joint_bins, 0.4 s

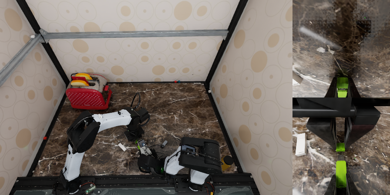R joints 76 94 17 34 37 29, 172 -37 13, 73 41 -55, 50 -87 0, 17. L joints -49 121 86 -58 7 -79, 234 -1 19, -11 -6 -99, 50 -87 0, 17. Camera -147 -57 867, 65 -1 -76, -2 -100 0

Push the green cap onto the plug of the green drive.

128 128 128 128 128 128 28 127 128 127 129 128 127 25
